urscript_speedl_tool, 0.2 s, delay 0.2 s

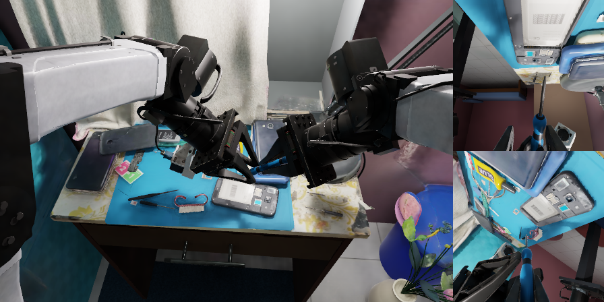R 58 418 293, -65 74 18, 31 47 -83, 12. L 30 434 297, 68 71 -19, 25 2 97, 33. Camera 546, -2 79 61, 100 2 0

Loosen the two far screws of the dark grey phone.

speedl(in_tool([0.001, 0.000, -0.002, 0.01, 0.00, -0.01]), a=5) # right
rq_move(255) # right
speedl(in_tool([0.034, -0.002, -0.063, -0.05, 0.15, 0.76]), a=5) # left
rq_move(178) # left
